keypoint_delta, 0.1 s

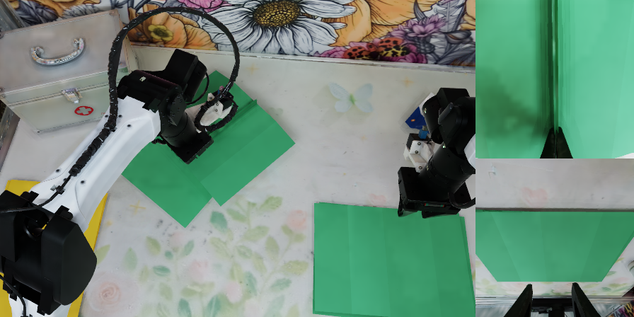R 312 663 185, -2 97 -23, 100 0 -7, 39. L -91 696 329, 16 98 13, 67 -1 -74, 2. Camera 772, 0 92 40, 100 0 0

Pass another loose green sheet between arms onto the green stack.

R500500500495500500504500500 L499492500499499507505499501
